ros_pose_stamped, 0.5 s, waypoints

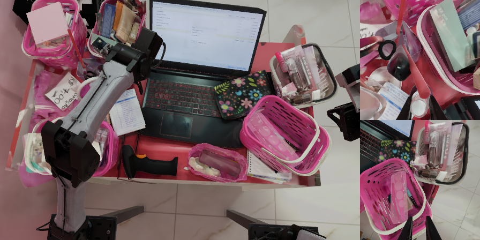R 327 -362 269, 44 21 -87, 41 -91 -1, 19. L 490 216 135, 37 52 -77, 82 -57 1, 24. Camera 125 -13 860, 28 4 -96, 4 -100 -3
right_pose: {position: {x: 0.3270, y: -0.3624, z: 0.2691}, orientation: {x: -0.947, y: -0.201, z: -0.244, w: 0.059}}
right_gripper: {position: 0.0189}
left_pose: {position: {x: 0.4902, y: 0.2155, z: 0.1346}, orientation: {x: -0.833, y: -0.440, z: -0.300, w: 0.152}}
left_gripper: {position: 0.0244}

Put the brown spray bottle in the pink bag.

right_pose: {position: {x: 0.3271, y: -0.3624, z: 0.2690}, orientation: {x: -0.946, y: -0.202, z: -0.245, w: 0.058}}
right_gripper: {position: 0.0194}
left_pose: {position: {x: 0.5059, y: 0.1781, z: 0.1447}, orientation: {x: -0.834, y: -0.435, z: -0.297, w: 0.165}}
left_gripper: {position: 0.0176}
